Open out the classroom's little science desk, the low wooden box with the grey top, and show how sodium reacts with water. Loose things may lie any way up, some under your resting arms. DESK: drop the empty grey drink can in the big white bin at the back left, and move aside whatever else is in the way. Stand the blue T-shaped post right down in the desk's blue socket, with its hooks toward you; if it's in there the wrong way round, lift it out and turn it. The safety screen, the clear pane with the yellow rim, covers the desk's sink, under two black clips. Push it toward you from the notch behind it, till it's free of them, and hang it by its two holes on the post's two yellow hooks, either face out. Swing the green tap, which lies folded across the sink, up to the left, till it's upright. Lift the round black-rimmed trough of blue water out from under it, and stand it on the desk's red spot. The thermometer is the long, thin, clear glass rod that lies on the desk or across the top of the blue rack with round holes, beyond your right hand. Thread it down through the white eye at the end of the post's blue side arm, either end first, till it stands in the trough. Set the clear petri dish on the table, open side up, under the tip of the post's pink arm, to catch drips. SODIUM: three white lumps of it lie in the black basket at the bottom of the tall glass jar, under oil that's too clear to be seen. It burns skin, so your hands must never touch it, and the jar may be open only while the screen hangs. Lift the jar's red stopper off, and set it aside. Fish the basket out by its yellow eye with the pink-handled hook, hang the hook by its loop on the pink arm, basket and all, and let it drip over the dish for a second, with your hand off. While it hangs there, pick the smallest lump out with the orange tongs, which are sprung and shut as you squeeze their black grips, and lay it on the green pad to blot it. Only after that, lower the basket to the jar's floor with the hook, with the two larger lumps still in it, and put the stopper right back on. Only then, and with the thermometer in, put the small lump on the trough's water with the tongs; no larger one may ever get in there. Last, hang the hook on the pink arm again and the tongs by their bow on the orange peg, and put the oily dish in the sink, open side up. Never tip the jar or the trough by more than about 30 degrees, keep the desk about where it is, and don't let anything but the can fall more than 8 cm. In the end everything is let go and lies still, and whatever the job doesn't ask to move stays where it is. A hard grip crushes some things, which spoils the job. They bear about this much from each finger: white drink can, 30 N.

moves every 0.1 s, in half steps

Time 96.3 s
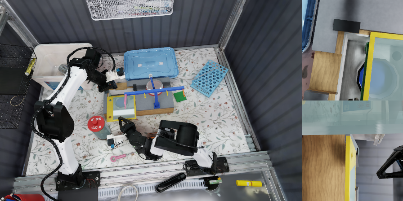C563 R453705331440512579497401512015 L447694369549586511523500403000

R500496500500502502486
R500498500500502502486
hold
hold
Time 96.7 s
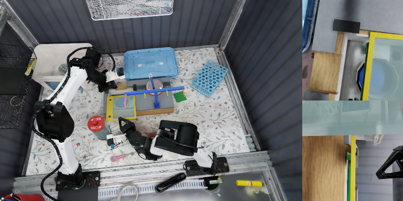C563 R453705331440511579497401512005 L447694369549586511523500403000

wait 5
R504490500500500498496
R508482499498500496496
R510470495
R513460491496498500496
R523468488490494501496
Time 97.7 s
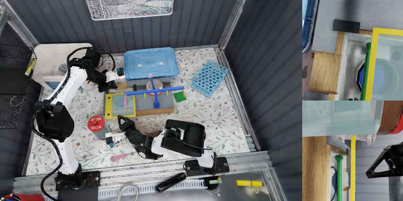C563 R453697331440510579500401513005 L447694369549586511523500403000

R533484485484490501496
R546496476478484500496
R551500468472478500496
R559490467470478504496
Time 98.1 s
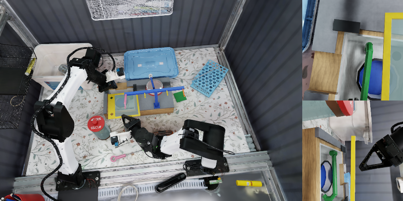C563 R460691328435513575504402521005 L447694369549586511523500403000

R561480467469478508496
R553482470473478510496
R551484470469474512496
R549488468465470513496
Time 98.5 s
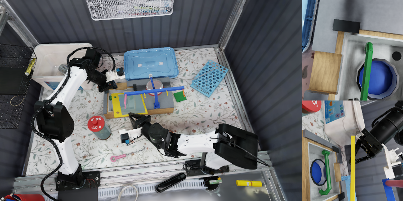C563 R470680326428513568514407533005 L447694369549586511523500403000

R537490467463466517496
R521492468460462521496
R506508476462464519496
R503518482465466515496
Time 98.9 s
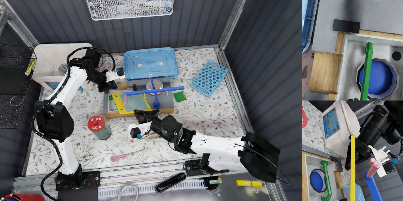C563 R475672326419510557524416548005 L447694369549586511523500403000

R500518480464466517496 L507478483503508490530
R498510476466464519496 L515454463506516480530
R494506471472468518496 L515448461506518478520
R492502471474470518496 L516430455510520477500
